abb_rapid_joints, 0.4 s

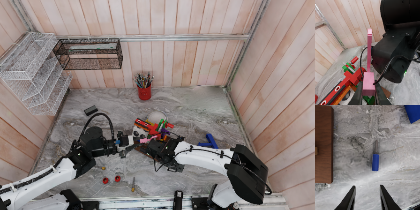R joints 57 83 54 -57 20 82, 176 -141 63, 26 -18 -95, -43 -90 5, 36. L joints -40 61 33 19 35 27, 207 10 229, 24 -96 -17, -92 -17 -35, 17. Camera -115 -55 858, 63 -1 -77, -3 -100 -1
T_ROB_R: MoveAbsJ [56.9,83.4,54.0,-56.9,19.8,82.3], vmax, fine, tool0;
T_ROB_R: g_MoveTo 35.6;
T_ROB_L: MoveAbsJ [-40.0,60.8,32.6,19.3,35.1,27.5], vmax, fine, tool0;
T_ROB_L: g_MoveTo 16.6;

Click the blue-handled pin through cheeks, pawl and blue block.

T_ROB_R: MoveAbsJ [56.2,84.4,52.6,-57.2,24.3,83.4], vmax, fine, tool0;
T_ROB_R: g_MoveTo 35.9;
T_ROB_L: MoveAbsJ [-40.5,60.8,32.5,18.9,36.7,27.5], vmax, fine, tool0;
T_ROB_L: g_MoveTo 1.6;
